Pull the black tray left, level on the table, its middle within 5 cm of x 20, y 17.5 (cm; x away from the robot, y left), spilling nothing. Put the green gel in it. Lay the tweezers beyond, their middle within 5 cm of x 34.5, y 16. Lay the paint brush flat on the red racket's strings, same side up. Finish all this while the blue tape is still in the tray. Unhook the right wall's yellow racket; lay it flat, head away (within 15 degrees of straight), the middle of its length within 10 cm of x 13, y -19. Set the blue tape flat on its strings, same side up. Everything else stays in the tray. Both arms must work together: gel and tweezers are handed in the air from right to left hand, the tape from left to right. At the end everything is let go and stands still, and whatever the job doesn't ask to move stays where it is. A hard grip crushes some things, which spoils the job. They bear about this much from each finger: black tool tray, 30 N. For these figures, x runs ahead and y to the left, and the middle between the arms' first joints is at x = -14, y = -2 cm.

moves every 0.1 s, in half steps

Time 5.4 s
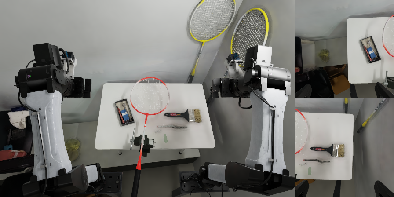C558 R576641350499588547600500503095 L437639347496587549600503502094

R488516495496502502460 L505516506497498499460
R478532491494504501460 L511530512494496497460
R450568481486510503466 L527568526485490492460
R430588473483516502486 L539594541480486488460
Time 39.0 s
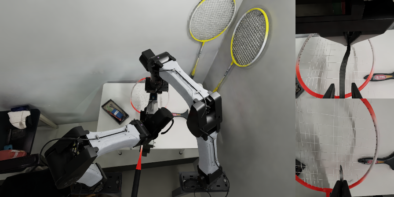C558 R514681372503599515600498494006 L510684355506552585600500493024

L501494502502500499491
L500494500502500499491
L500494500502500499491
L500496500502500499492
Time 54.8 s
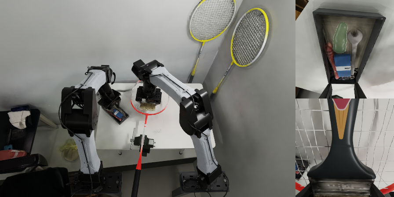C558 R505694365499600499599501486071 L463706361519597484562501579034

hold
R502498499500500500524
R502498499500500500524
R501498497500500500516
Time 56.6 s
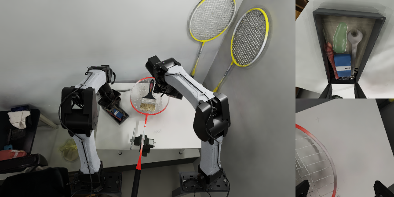C558 R536682374536590526587478455094 L463706361519597484562501579034

R641462573566546457500
R642458571566544457500
R641456569567544456500
R642452566569544455500
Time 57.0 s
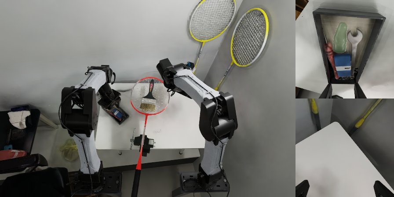C558 R557682381560571535570473434094 L463706361519597484562501579034

R642448566569544455500
R641446564571544454500
R640446563571544454500
R633454557566542454500
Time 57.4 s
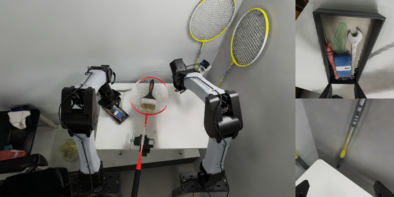C558 R579678389580546538550484415094 L463706361519597484562501579034

R626462556559540454500
R598472546548532462500
R572474535538526469500
R541472522528516481500
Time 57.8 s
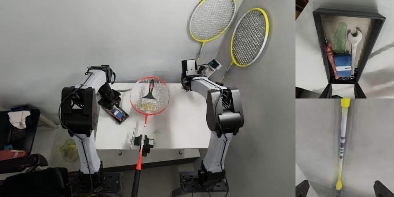C558 R594676395591525533535494407094 L463706361519597484562501579034

R521474514520512487500
R511484508512508492500
R509494504506506495500
R509498504504506495500
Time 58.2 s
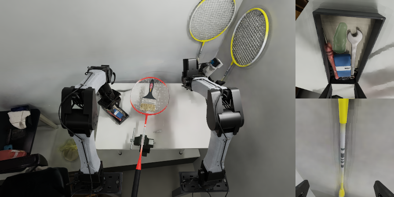C558 R595674396593520532533498406094 L463706361519597484562501579034

R508500503504504495500
R506502503
R504498503
hold
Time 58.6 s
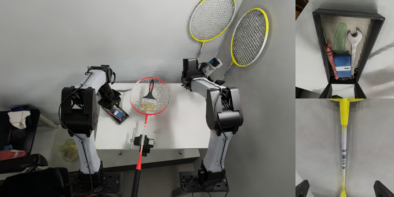C558 R595673397593517531532499405094 L463706361519597484562501579034

R504502498
R503504496
R503506496
R502504499
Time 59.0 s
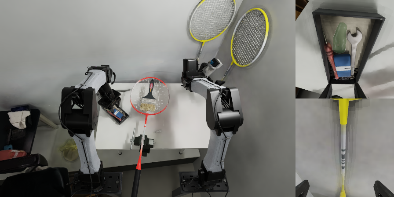C558 R595674397593517531532499405094 L463706361519597484562501579034

hold
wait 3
R505502502499500503494
R511502503499500503494
R522504509499500503488
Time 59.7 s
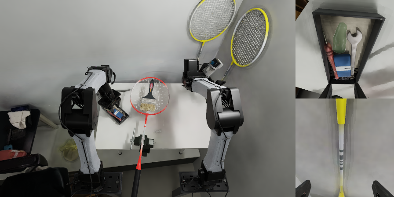C558 R597674396594517530531498405087 L463706361519597484562501579034

R527504513501498502488
R524504517501498502488
R520504517501496502488
R513504516501494502488
